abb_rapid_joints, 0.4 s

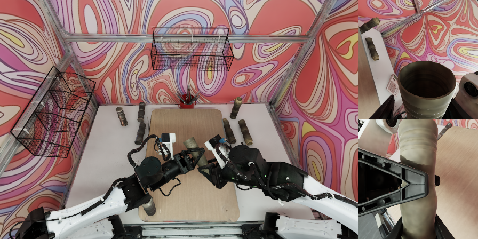R joints 61 59 67 -43 4 25, 161 -33 302, 44 67 -59, 65 -70 -31, 36. L joints -58 59 37 23 0 -64, 205 -11 325, 54 -84 2, -36 -21 91, 64. Camera -112 61 894, 63 -2 -78, -2 -100 1
T_ROB_R: MoveAbsJ [61.4,59.2,66.6,-43.4,4.4,24.9], vmax, fine, tool0;
T_ROB_R: g_MoveTo 36.2;
T_ROB_L: MoveAbsJ [-57.6,59.0,37.1,23.4,0.1,-64.3], vmax, fine, tool0;
T_ROB_L: g_MoveTo 64.1;

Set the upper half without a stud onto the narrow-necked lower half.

T_ROB_R: g_MoveTo 30.0;
T_ROB_L: MoveAbsJ [-57.6,59.1,36.8,25.0,0.1,-63.9], vmax, fine, tool0;
T_ROB_L: g_MoveTo 42.6;
